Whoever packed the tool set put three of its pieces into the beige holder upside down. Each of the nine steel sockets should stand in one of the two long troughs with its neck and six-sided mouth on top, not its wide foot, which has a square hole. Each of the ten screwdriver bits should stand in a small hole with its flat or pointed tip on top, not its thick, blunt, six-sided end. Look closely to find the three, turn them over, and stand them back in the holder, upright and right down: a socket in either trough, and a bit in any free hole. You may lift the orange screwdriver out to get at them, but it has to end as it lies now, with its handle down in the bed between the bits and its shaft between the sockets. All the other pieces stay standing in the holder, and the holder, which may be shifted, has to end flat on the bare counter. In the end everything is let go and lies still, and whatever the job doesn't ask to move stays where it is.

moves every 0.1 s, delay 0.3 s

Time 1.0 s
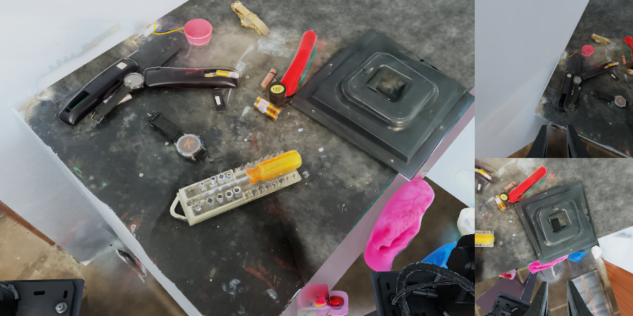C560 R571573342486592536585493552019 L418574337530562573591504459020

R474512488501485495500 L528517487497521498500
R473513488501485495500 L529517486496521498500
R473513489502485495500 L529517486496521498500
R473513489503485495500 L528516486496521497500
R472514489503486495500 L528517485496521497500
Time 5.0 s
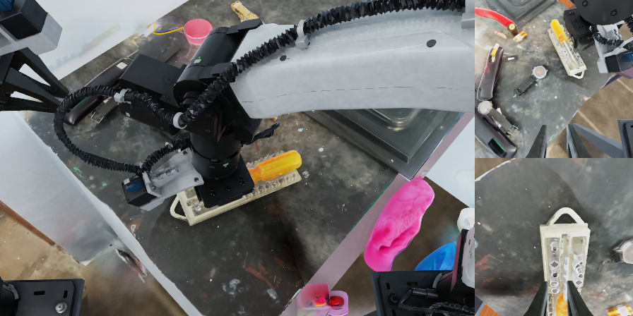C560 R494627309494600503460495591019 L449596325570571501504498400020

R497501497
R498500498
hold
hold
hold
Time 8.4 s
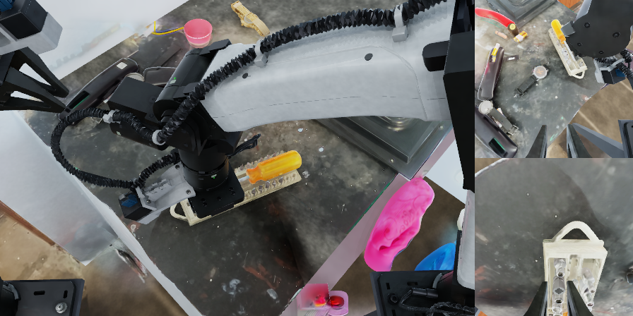C560 R493633308501600500457501590019 L449596325570571502504498400020

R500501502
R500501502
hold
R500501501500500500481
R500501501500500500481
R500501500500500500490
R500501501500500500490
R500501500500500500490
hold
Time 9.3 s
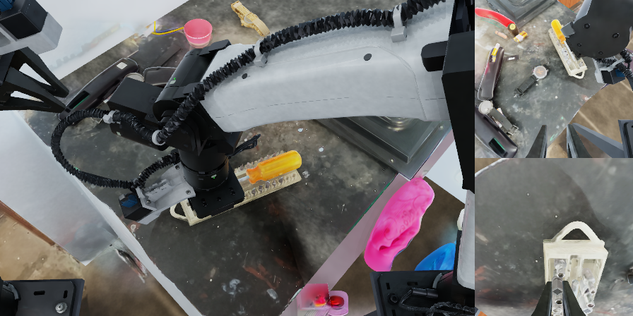C560 R493633308501600499457501590011 L449596325570571502504498400020

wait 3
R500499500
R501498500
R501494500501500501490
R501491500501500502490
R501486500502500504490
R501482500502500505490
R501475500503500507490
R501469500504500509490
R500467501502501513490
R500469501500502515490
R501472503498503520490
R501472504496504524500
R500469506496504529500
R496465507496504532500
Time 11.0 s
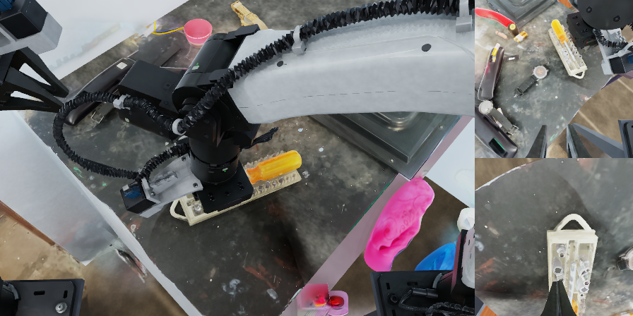C560 R494627307490600499459497591000 L449596325570571502504498400020

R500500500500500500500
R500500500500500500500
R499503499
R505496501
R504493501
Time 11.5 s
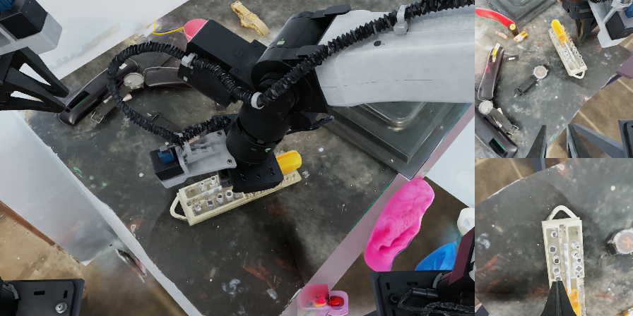C560 R496624309474596494465496594000 L449596325570571502504498400020

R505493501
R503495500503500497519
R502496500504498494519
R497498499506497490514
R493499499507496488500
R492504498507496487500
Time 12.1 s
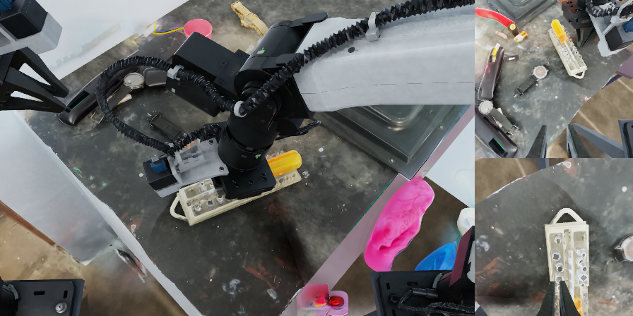C560 R497625309477597494465497594018 L449596325570571502504498400020

R499507499505498489500
R502507500504500490500
R501506501504500491500
R497507500504500492500
R496508499503500492500
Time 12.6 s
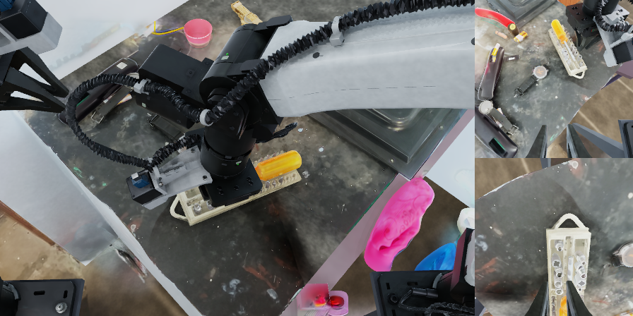C560 R495625308486599499459495591018 L449596325570571502504498400020

R498506499503500493500
R499503501502501495500
R500501501502501496500
R500501501502501497500
R500501501502501497500
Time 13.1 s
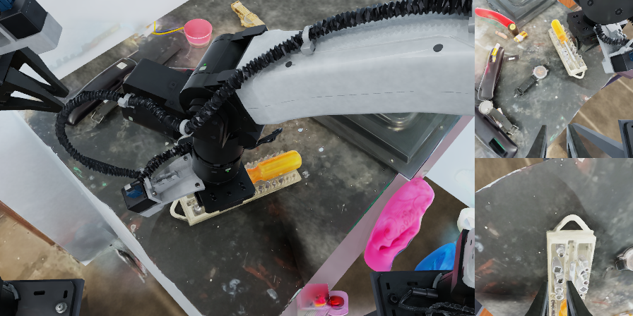C560 R493627307491600501458496590018 L449596325570571502504498400020

R500501501502501497500
R500501501501501497500
hold
hold
hold
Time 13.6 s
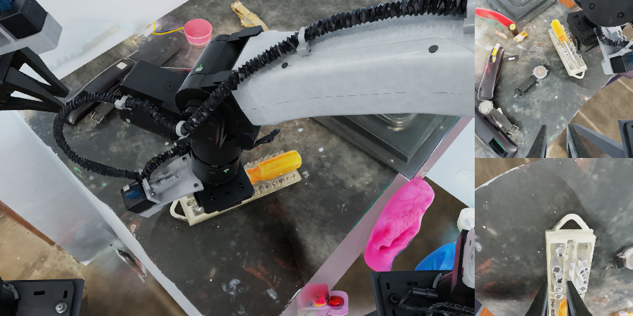C560 R493627308493600502458495591018 L449596325570571502504498400020

hold
hold
hold
hold
R496501500
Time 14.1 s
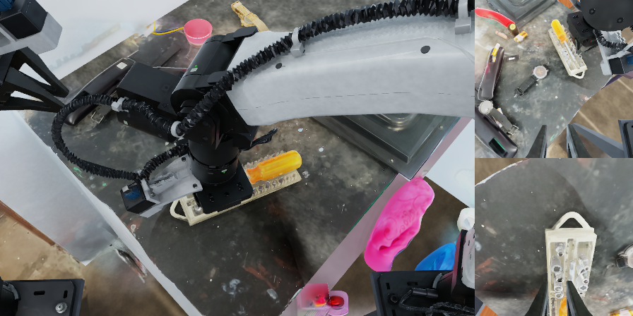C560 R494627308495600502459496591018 L449596325570571502504498400020

R494502500
R495504500
R497506500499500499500
R499508500499500498500
R499509501
R500509500499500498500
R500508501499500498500
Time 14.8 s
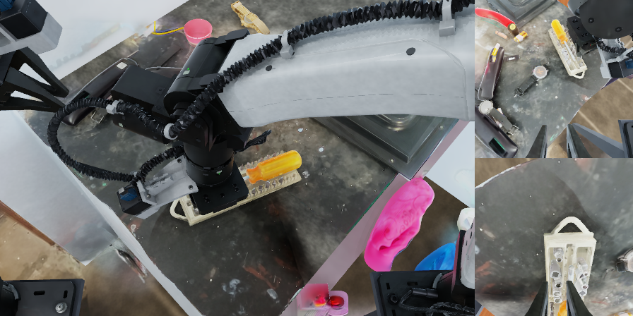C560 R492629308496600502458497591018 L449596325570571502504498400020

R500509501
R501509501499500498500
R501507501
R500505501
R500503501
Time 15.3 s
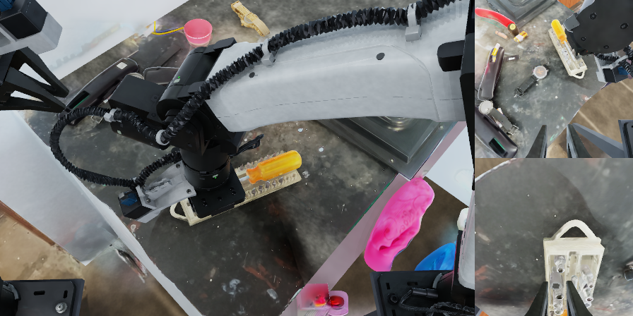C560 R493633308499600500458499591018 L449596325570571502504498400020

hold
hold
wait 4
R499501501500500500482
R499501500500500500482
R499501500500500500490
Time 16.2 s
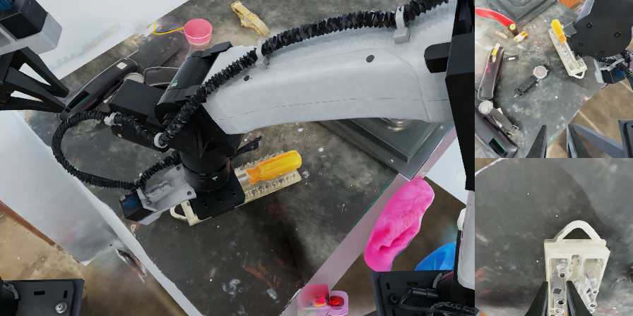C560 R493634307500600500458500591018 L449596325570571502504498400020

R499501500500500500490
R499501501500500500490
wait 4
R500499500
R501498499
R501494499501500502490
R501491500
R501486500501500504490
R501482500502500505490
R501475499503500507490
R501469499503500509490
R502466500502501513490
R503468500500502516490
R504470501498503520490
